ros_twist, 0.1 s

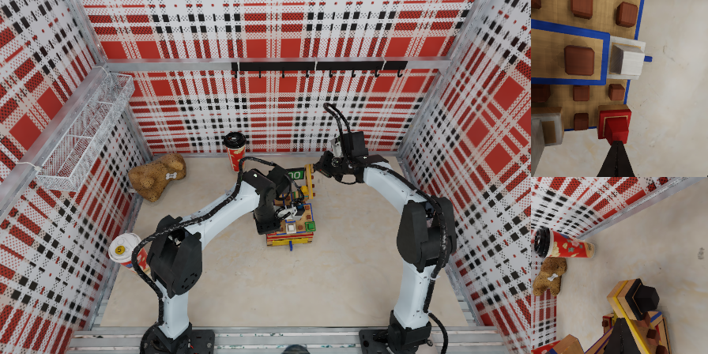R 519 -123 183, 55 54 -64, -5 -75 -66, 0. L 300 46 143, 8 -13 -99, -98 -19 -6, 0. Camera -122 57 899, 64 0 -77, -1 -100 -1

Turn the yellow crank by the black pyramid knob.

right_twist: {linear: {x: 0.001, y: 0.000, z: 0.003}, angular: {x: 0.00, y: 0.00, z: 0.00}}
right_gripper: {position: 0.000}
left_twist: {linear: {x: -0.011, y: 0.000, z: -0.010}, angular: {x: 0.02, y: 0.03, z: -0.01}}
left_gripper: {position: 0.000}
